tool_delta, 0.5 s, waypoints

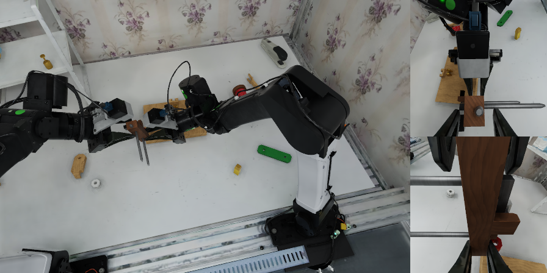R -153 612 397, -92 36 -16, -27 -27 92, 19. L -187 532 362, 71 60 37, 25 28 -93, 40. Camera 712, 0 84 54, 100 0 0

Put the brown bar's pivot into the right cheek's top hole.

R500500500500500500481 L501498501501500501495
